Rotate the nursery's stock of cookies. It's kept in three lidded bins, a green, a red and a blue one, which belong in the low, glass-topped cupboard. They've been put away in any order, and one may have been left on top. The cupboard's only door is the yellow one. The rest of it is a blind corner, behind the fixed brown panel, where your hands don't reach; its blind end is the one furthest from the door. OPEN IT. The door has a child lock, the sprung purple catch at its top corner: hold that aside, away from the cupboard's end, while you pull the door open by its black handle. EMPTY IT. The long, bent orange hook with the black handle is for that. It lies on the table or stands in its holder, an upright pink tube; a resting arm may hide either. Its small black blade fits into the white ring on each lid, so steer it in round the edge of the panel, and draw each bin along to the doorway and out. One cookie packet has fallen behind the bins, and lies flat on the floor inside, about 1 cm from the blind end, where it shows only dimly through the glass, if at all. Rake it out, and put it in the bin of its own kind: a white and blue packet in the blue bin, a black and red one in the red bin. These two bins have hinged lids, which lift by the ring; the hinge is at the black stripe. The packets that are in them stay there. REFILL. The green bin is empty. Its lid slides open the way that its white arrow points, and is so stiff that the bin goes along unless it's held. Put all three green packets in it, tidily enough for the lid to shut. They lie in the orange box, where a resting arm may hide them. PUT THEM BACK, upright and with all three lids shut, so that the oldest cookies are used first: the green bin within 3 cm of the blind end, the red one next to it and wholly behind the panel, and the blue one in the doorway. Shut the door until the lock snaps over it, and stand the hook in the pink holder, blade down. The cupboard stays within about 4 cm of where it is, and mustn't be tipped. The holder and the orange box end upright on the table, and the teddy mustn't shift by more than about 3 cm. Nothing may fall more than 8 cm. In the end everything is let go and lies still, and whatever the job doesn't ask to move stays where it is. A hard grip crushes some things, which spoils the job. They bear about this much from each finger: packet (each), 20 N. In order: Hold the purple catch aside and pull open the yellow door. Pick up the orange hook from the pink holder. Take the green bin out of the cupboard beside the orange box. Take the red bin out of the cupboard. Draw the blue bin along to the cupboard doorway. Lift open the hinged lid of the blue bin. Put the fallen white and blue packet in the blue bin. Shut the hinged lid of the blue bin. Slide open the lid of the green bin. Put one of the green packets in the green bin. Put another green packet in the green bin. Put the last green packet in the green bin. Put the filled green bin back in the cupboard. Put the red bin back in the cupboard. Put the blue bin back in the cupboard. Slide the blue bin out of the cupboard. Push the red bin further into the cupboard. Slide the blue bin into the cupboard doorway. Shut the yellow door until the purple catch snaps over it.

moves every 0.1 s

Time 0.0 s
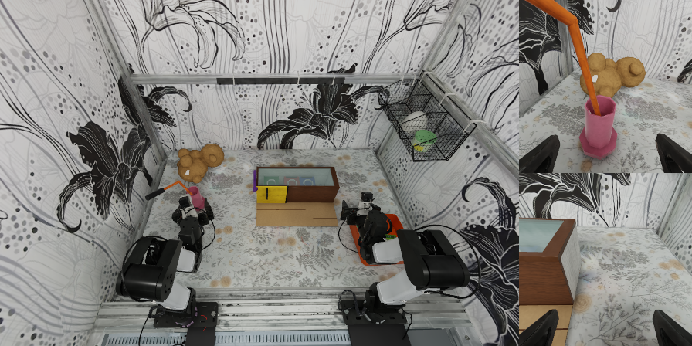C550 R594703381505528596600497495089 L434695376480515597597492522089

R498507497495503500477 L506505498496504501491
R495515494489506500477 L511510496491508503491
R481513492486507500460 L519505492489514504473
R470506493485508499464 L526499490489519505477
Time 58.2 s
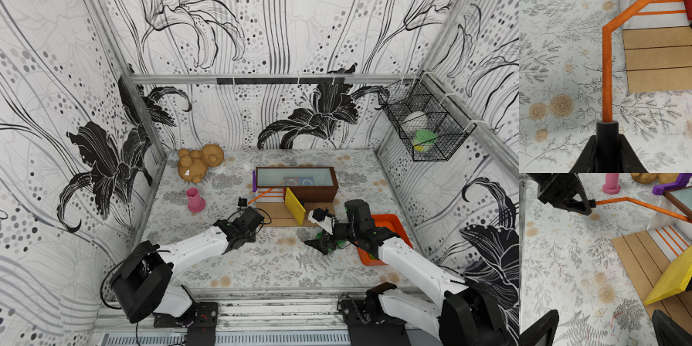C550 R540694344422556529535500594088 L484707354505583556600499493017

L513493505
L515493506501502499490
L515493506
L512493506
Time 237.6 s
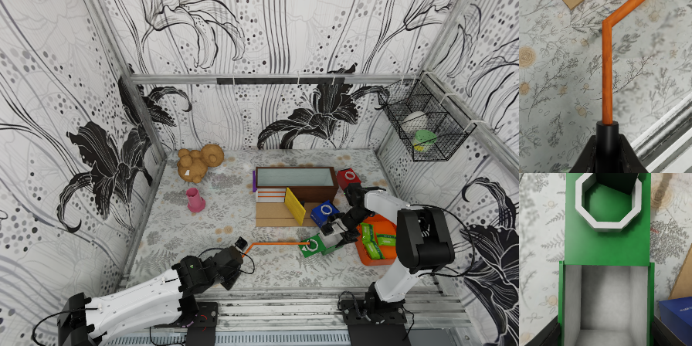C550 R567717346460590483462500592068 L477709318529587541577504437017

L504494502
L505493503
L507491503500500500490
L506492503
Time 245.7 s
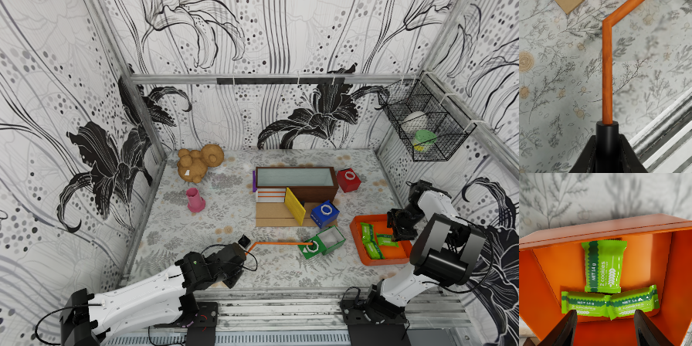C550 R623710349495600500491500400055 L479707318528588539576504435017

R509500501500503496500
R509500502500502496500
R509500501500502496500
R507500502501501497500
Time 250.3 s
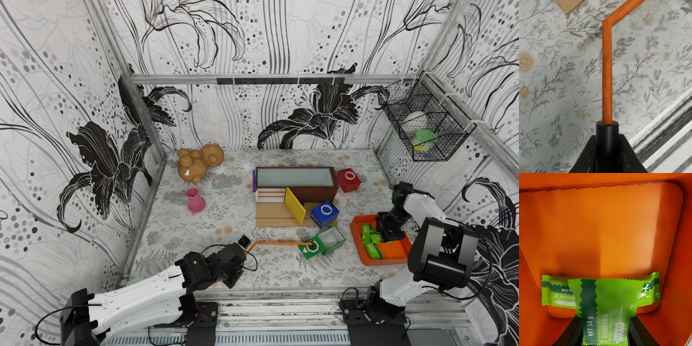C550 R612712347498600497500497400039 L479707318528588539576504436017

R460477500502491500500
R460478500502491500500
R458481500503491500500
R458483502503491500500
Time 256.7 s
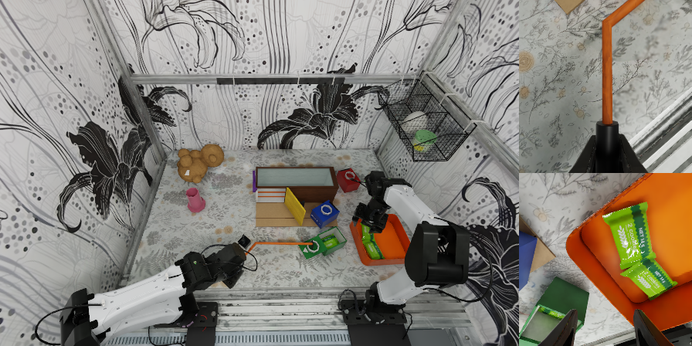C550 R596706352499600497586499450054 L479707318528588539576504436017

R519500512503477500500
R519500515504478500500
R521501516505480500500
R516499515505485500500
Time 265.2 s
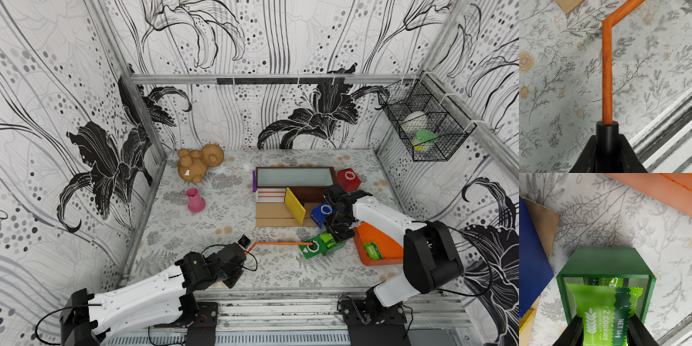C550 R568713346498600500541500409039 L479707318528588539576504436017

R501505501
R502503501
R501501501500500499514
R502501501499500499508
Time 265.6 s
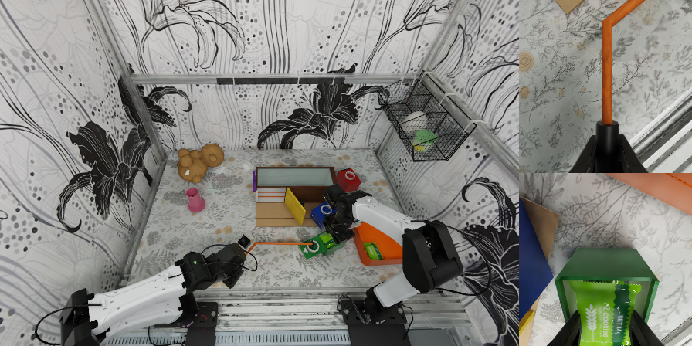C550 R568714346498600500541501409047 L479707318528588539576504436017

R502501501
R502501501
hold
hold
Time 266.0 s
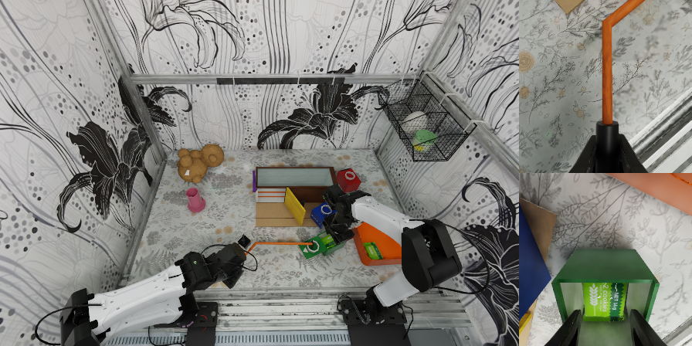C550 R568714346498600499541500409047 L479707318528588539576504436017

hold
R502491496499499498500
R504484492497498497500
R505470495498496498505
R506459499501493499505
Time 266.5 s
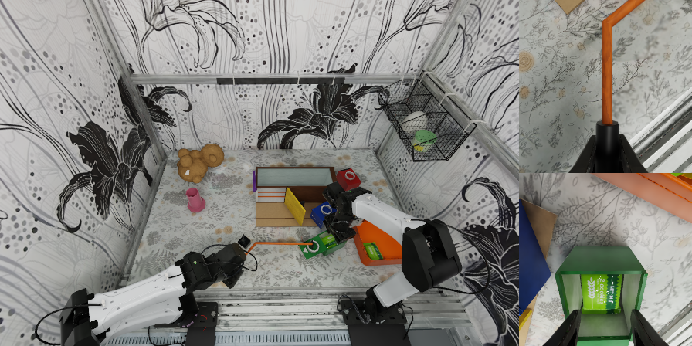C550 R568710346500600497542497409050 L479707318528588539576504436017

R513464499502486500506
R521474496503481500500
R528486491501476499500
R528491491500473499500
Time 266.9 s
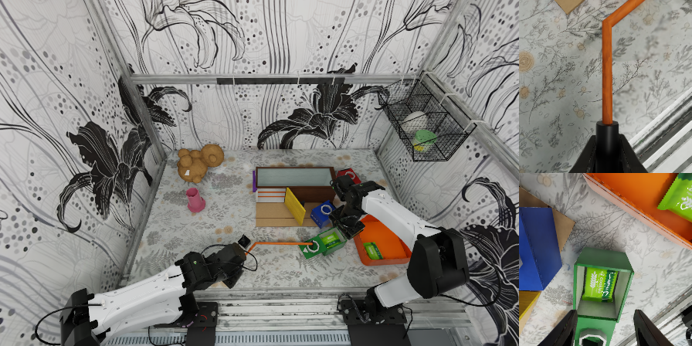C550 R573702347499600500555500417054 L479707318528588539576504436017

R527494490500470499500
R526496489500469499500
R525497489500469499500
R525497489501468499500
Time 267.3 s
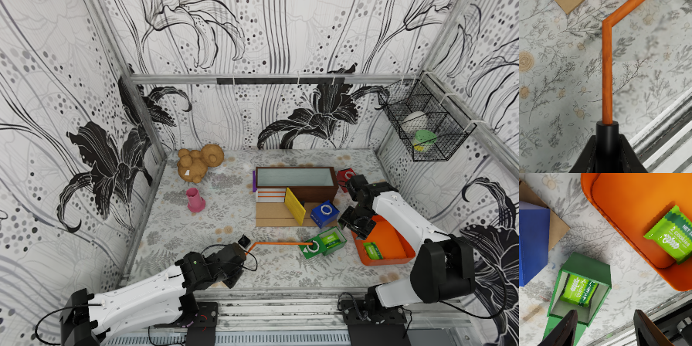C550 R582701345499600499575500434054 L479707318528588539576504436017

R525499490501468500500
R525500490501468500500
R525501491501468500500
R524502492501468500500
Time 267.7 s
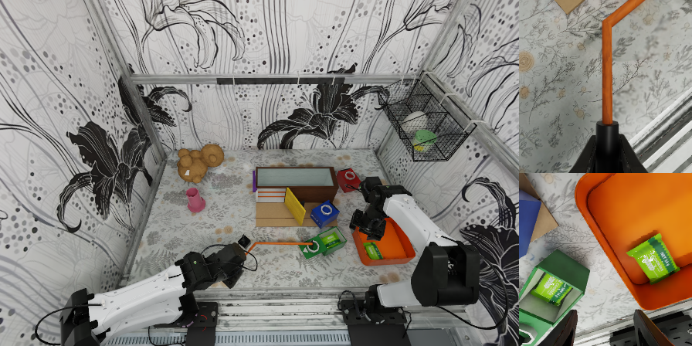C550 R590702343499600499590500456054 L479707318528588539576504436017

R525504492501469500500
R525505493501470500500
R524507494502469500500
R523508496503469501500
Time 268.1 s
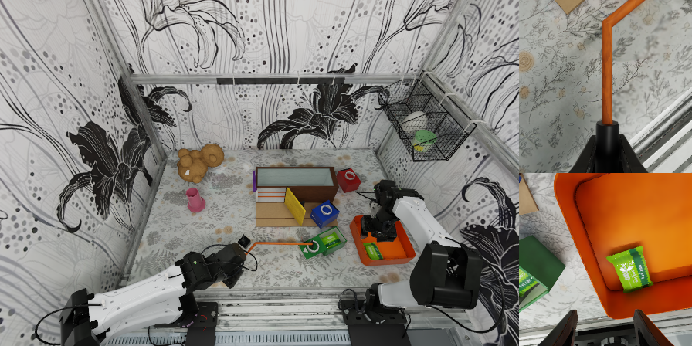C550 R599704341499600496598500480054 L479707318528588539576504436017

R515506499503476501500
R513506500504477500500
R511507501504478500500
R513508499503480500500
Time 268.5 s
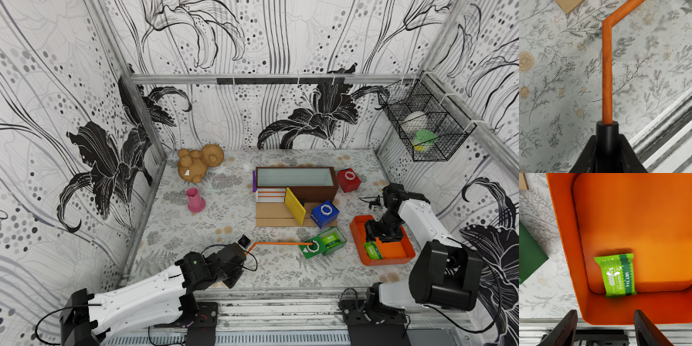C550 R603706340499600496600501499054 L479707318528588539576504436017

R509505500503485500500
R507505501503487501500
R506506501503488501500
R507507500503489501500
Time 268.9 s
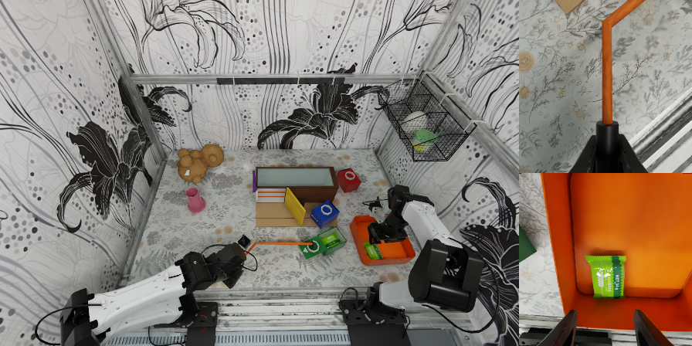C550 R607708339500600497599500512054 L479707318528588539576504436017

R506507500502489501500
R506507500502489501500
R505506500502489501500
R503506500502492501500
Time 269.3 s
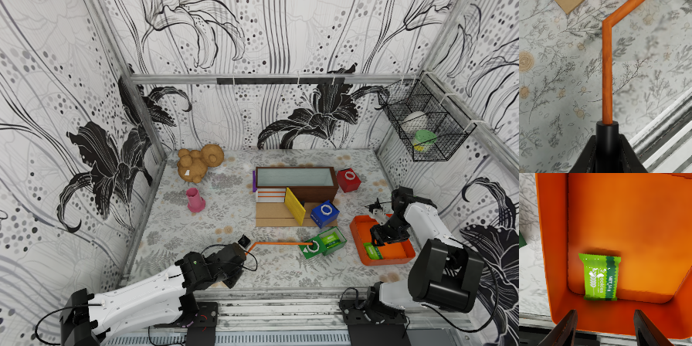C550 R609709339501600498598500521054 L479707318528588539576504436017

R501505501501495501500
R499504501501497501500
R499503501
R499502501
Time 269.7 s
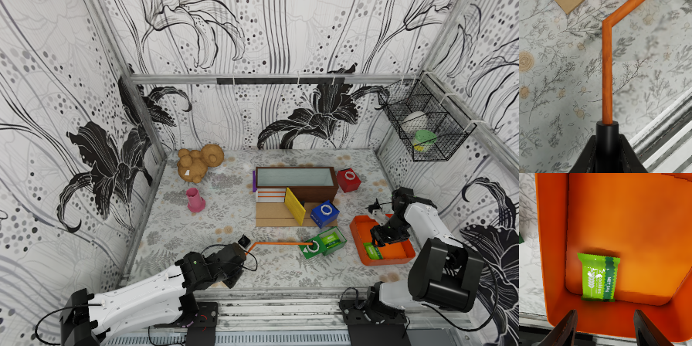C550 R609709339501600498597500524054 L479707318528588539576504436017

R499502501
R498502500
R498502500
R498501500
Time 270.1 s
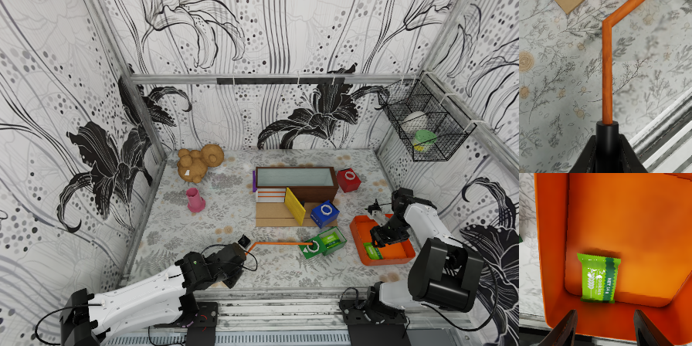C550 R609710339501600498597500525054 L479707318528588539576504436017

hold
hold
hold
hold
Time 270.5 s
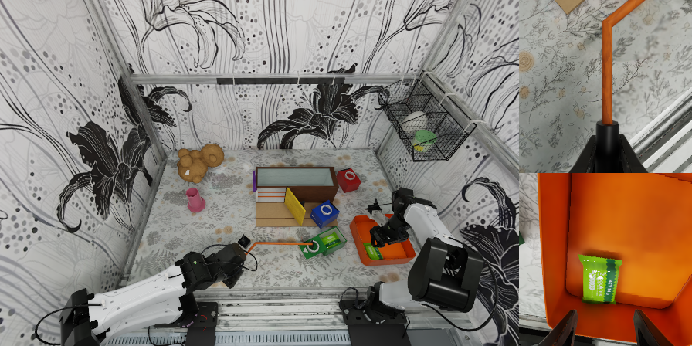C550 R609710339500600499597501525054 L479707318528588539576504436017

hold
hold
R501505503502502499500
R502511506504503499500
R501525504504505499500
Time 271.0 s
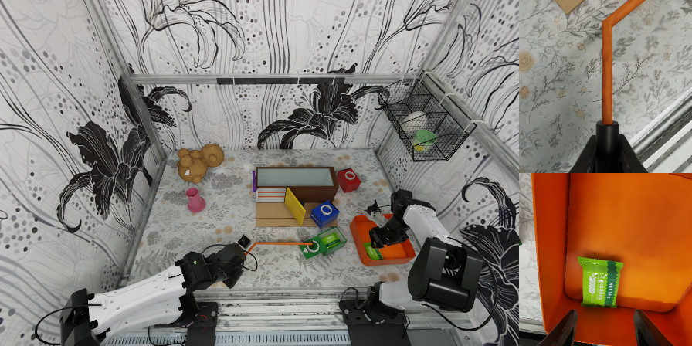C550 R609713339500600500597500524054 L479707318528588539576504436017

R500534502504507499500
R500527503504506499500
R501522504503504499500
R502518506502502499500
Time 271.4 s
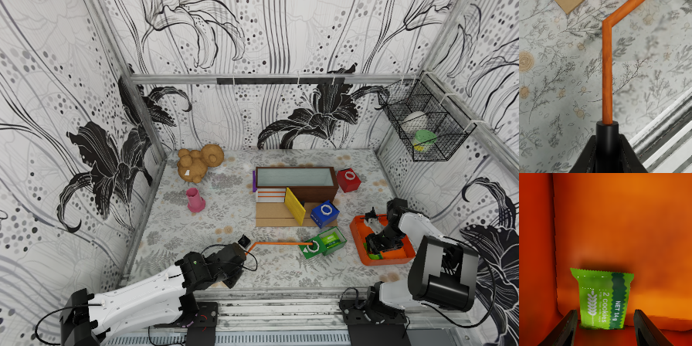C550 R608721337500600501598500521054 L479707318528588539576504436017

R500516502499501500500
R499514498
R500507500
R500504501
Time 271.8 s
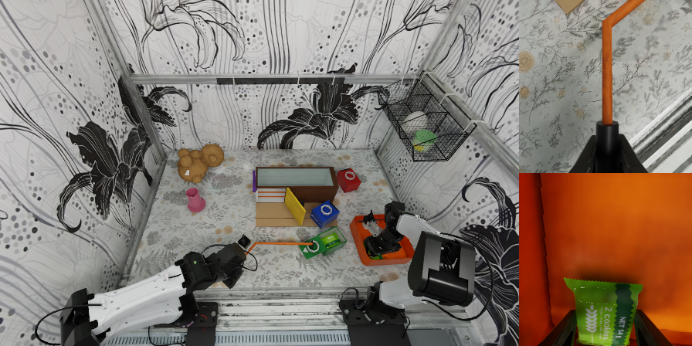C550 R608725336500600500598501521054 L479707318528588539576504436017

R501502502499501500495
R500501502499501500495
R500501501499501500495
R500500502500501500495
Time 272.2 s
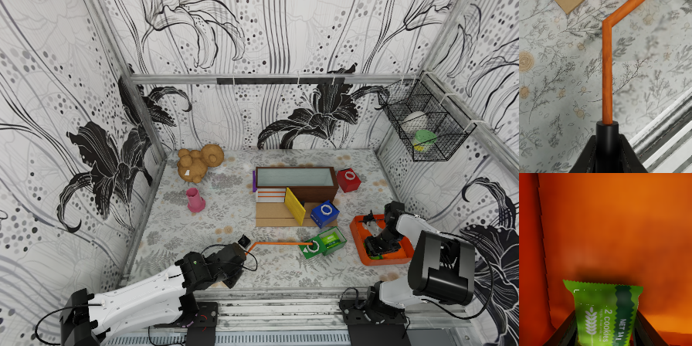C550 R608725336499600499598501521048 L479707318528588539576504436017

R500500502500501500495
R500500502500501500495
R501500502500501500495
R501499502500501500495
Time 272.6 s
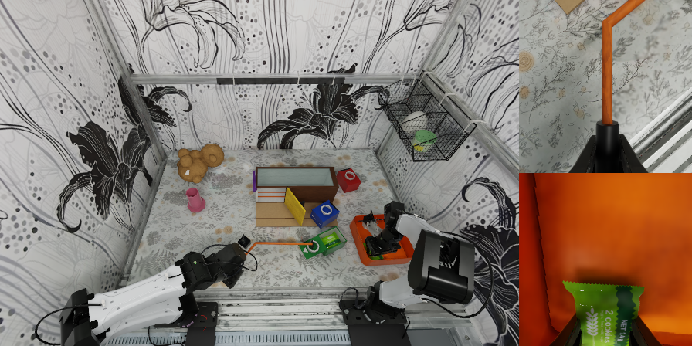C550 R608726336499600499598501520041 L479707318528588539576504436017

R501499502500500500495
R500499501500500499495
R500499501500500500495
R501499500500500500495
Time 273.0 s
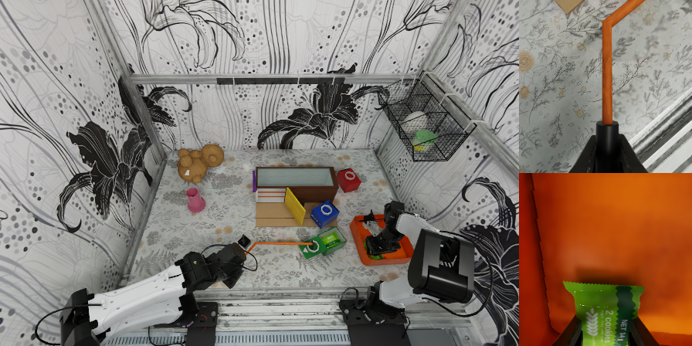C550 R608725337499600499598501519040 L479707318528588539576504436017

R501499500500500500508
hold
R498493494498500500500
R497486489495501501500
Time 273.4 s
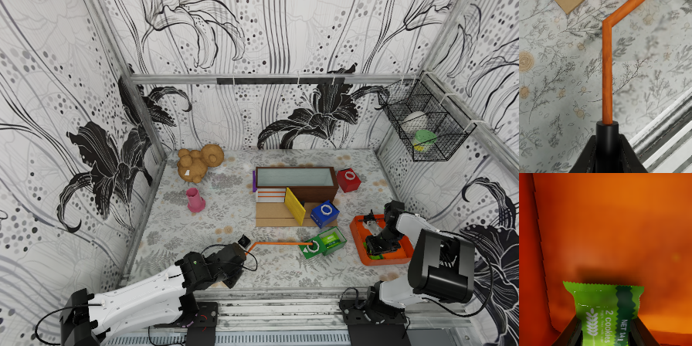C550 R608725337499600498598501519040 L479707318528588539576504436017

R496472493497504501500
R495460498500507500500
R489460502502513499500
R480468502501518500500
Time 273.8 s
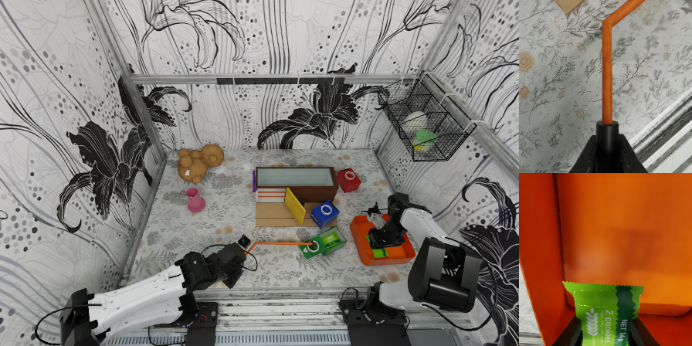C550 R607714339500600501599500512040 L479707318528588539576504436017

R474478498499522501500
R474482497498526501500
R475482498499529501500
R476482501500530501500
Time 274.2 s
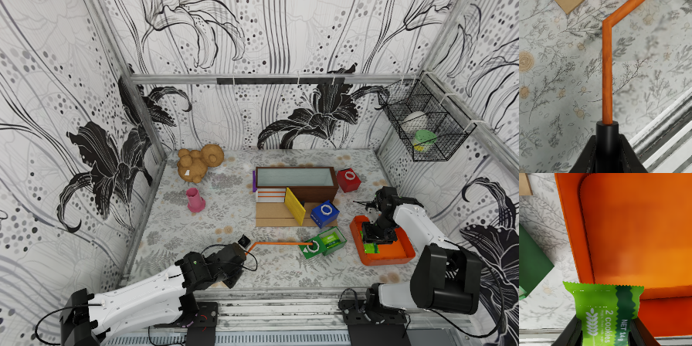C550 R598709340500600500600500491040 L479707318528588539576504436017

R477484501500530500500
R476486502500530500500
R477490502500530500500
R477492502499531500500
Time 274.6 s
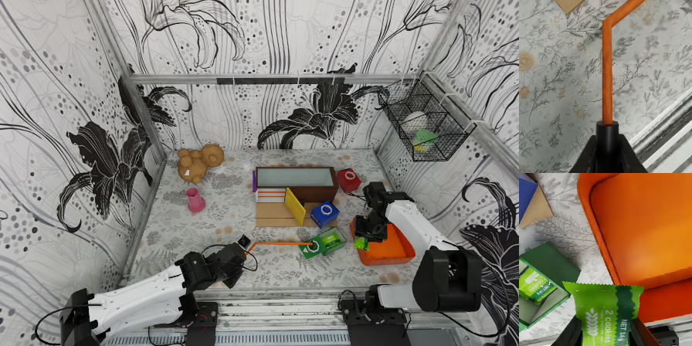C550 R590705342499600501594501466040 L479707318528588539576504436017

R478496503499530500500
R478498503498530500500
R478501504498529500500
R478502504498528500500
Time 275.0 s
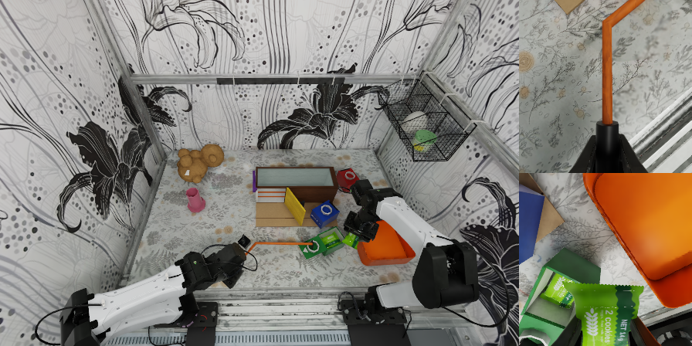C550 R583705343499600499582500443040 L479707318528588539576504436017

R478503505499529500500
R478504505500529500500
R479505506501528500500
R481505508501525499500
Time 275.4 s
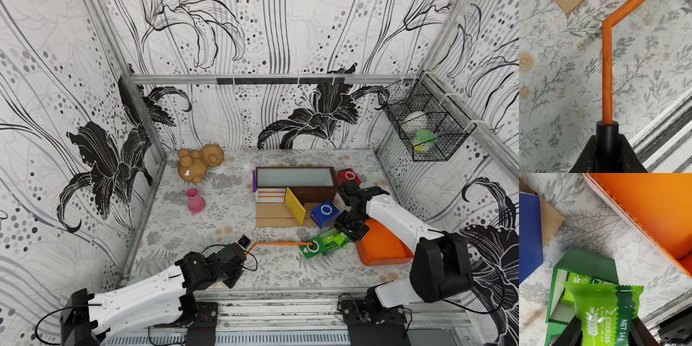C550 R575706344499600497566499425040 L479707318528588539576504436017

R484504508502522499500
R490502507502516499500
R492501506502513500500
R493502505502511499500
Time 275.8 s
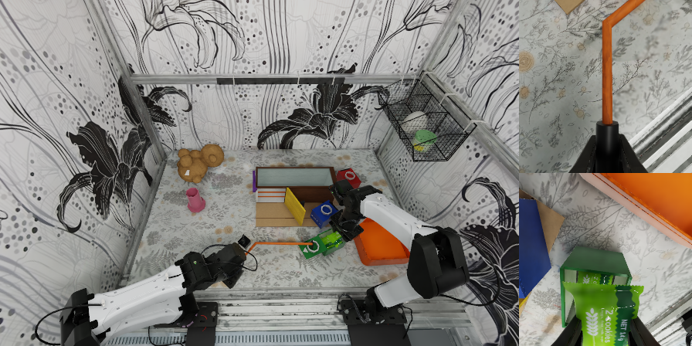C550 R572707345499600498553499415040 L479707318528588539576504436017

R491503505502511499500
R491503505501510499500
R492503505501510499500
R493502505502509499500
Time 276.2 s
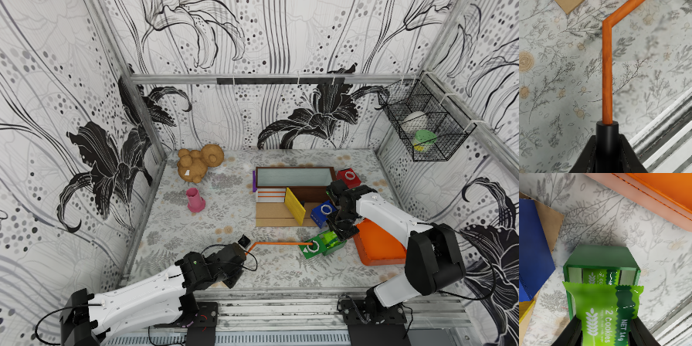C550 R569708346499600498545498411040 L479707318528588539576504436017

R495501504502506499500
R498500503502504499500
R499500503
R500500502
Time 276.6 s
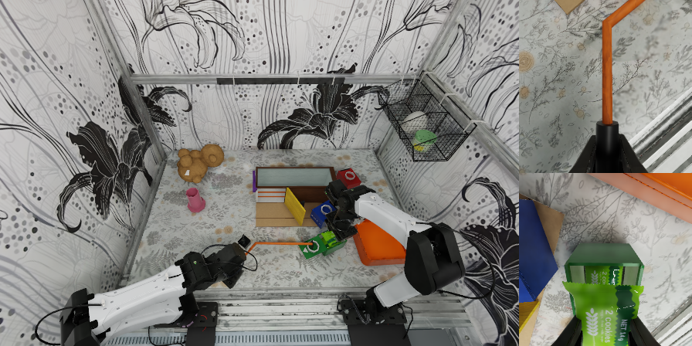C550 R568708346498600498541499409040 L479707318528588539576504436017

R500500502
hold
hold
hold
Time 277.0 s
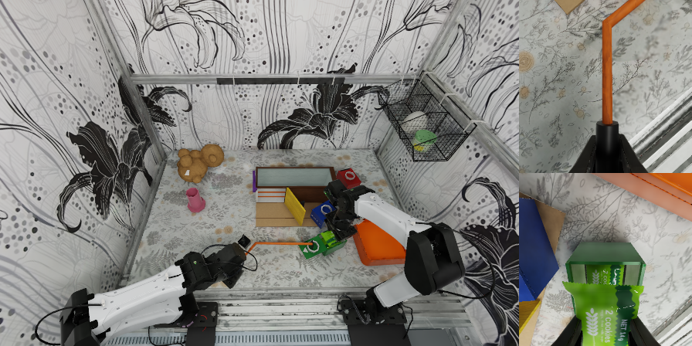C550 R568708346498600499541500409040 L479707318528588539576504436017

R502500501
hold
hold
hold
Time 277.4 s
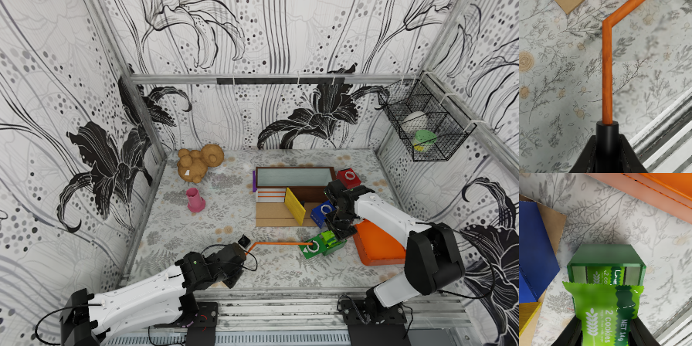C550 R568708347499600500541500409040 L479707318528588539576504436017

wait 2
R499502501
R499504503501500501500
R499509503
R500515503
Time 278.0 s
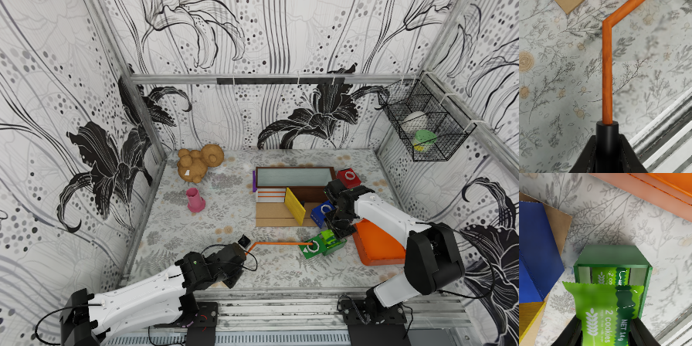C550 R568709348499600502541502409040 L479707318528588539576504436017

R501518499
R503520496
R503515495497500499500
R503512494
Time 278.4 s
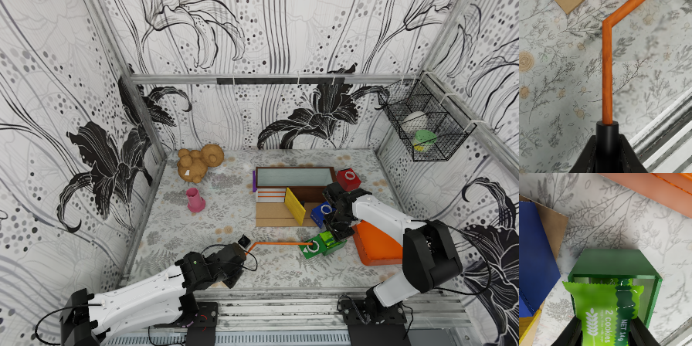C550 R568712348499600501541502409040 L479707318528588539576504436017

R503509495
R503507495
R503506495498500500514
R503506494498500500507
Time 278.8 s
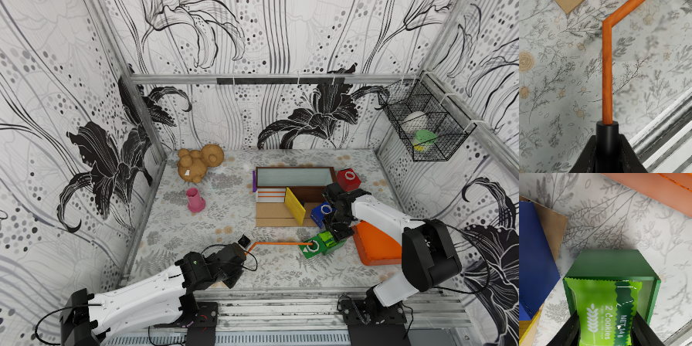C550 R568713348499600501541502409047 L479707318528588539576504436017

R503506494
R503505494
R502504495
R501502497
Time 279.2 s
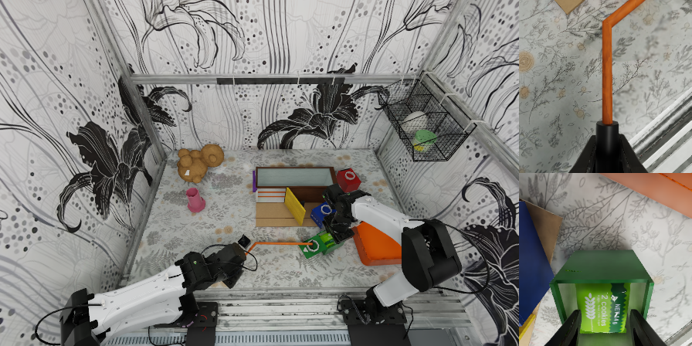C550 R568714347499600500541501409047 L479707318528588539576504436017

R501501497
R503493493496500499500
R504485488494499498500
R502468494497499499506
